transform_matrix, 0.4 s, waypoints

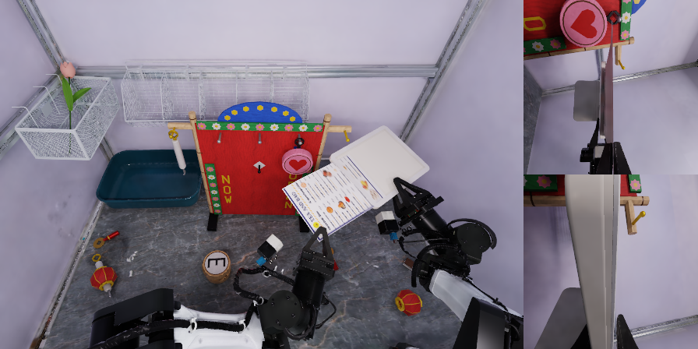R 361 -333 306, 86 46 22, -19 -12 97, 14. L 231 -126 306, 91 -35 22, -24 -2 97, 1. Camera -57 18 817, 66 -4 -75, -3 -100 2
right matrix: -0.476 -0.189 0.859 0.361 0.879 -0.119 0.461 -0.333 0.015 0.975 0.223 0.306; gripper: 0.014
left matrix: 0.336 -0.240 0.911 0.231 0.936 -0.024 -0.351 -0.126 0.106 0.971 0.216 0.306; gripper: 0.001

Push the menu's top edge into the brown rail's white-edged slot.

right matrix: -0.465 -0.179 0.867 0.373 0.884 -0.144 0.444 -0.350 0.046 0.973 0.225 0.309; gripper: 0.000
left matrix: 0.313 -0.238 0.919 0.221 0.944 -0.025 -0.328 -0.103 0.101 0.971 0.217 0.316; gripper: 0.000
